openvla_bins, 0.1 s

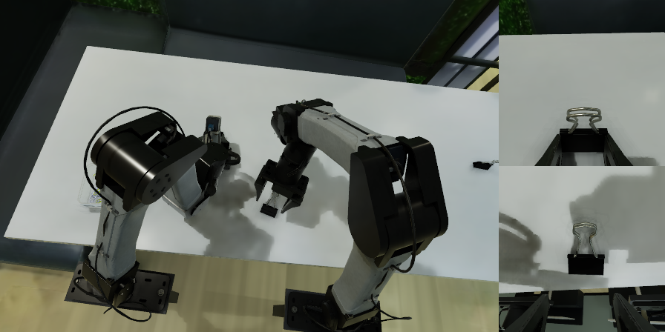R 53 86 697, -30 74 61, 90 43 -7, 62. L -93 -78 808, 6 -68 73, 99 12 3, 39. Camera 712, 8 -43 -90

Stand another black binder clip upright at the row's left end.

128 128 128 128 128 128 173 128 128 128 128 128 128 91
